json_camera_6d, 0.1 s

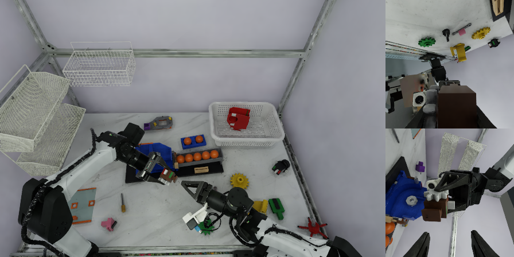R -23 196 717, -89 -36 30, -12 -44 -89, 51. L -100 173 758, 79 54 28, 45 -83 34, 49. Camera 891, 1 -65 -76
{"right": {"position": [-0.023, 0.196, 0.717], "rotation": [-0.447, 0.825, -0.345, -0.122, -0.438, -0.890], "gripper": 0.051}, "left": {"position": [-0.100, 0.173, 0.758], "rotation": [-0.422, 0.142, 0.896, 0.447, -0.827, 0.342], "gripper": 0.049}}

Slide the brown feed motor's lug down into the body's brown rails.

{"right": {"position": [-0.024, 0.194, 0.716], "rotation": [-0.451, 0.828, -0.334, -0.119, -0.427, -0.897], "gripper": 0.052}, "left": {"position": [-0.093, 0.171, 0.733], "rotation": [-0.342, 0.182, 0.922, 0.445, -0.833, 0.329], "gripper": 0.006}}
